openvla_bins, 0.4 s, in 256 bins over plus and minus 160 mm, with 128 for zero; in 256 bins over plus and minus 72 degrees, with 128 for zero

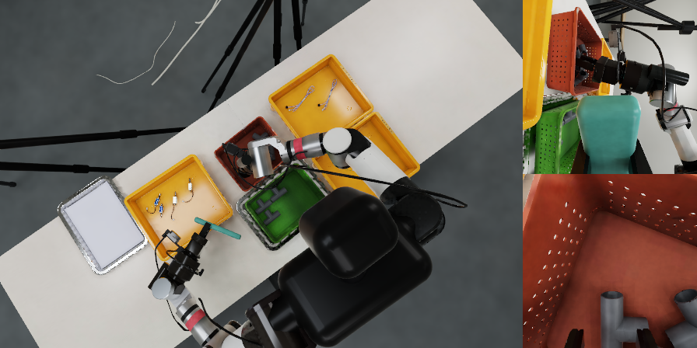R -69 -44 1218, -25 3 97, 48 -87 15, 37. L -193 186 1059, 34 -90 27, 7 -27 -96, 28. Camera 1271, 0 -11 -99

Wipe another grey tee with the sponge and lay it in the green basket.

124 129 149 128 128 128 222 128 128 128 128 128 128 0
